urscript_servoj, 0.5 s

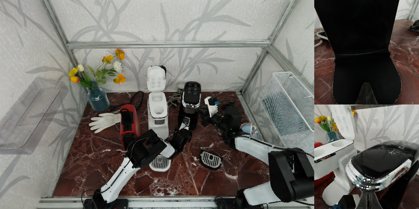R joints 11 86 41 34 -30 -2, 409 -144 214, 75 64 -17, 64 -76 -6, 0. L joints -51 140 75 45 -29 -10, 426 -108 23, 89 -36 -29, -37 -93 2, 0. Camera -108 63 861, 65 1 -76, 0 -100 -1
servoj([0.1867, 1.4930, 0.7077, 0.5966, -0.5181, -0.0417]) # right
rq_move(255) # right
servoj([-0.8872, 2.4372, 1.3122, 0.7907, -0.5057, -0.1793]) # left
rq_move(255) # left

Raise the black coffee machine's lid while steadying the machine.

servoj([0.1599, 1.5289, 1.0033, 0.5149, -0.5238, 0.0019]) # right
servoj([-0.8876, 2.4525, 1.3075, 0.7621, -0.4994, -0.1837]) # left
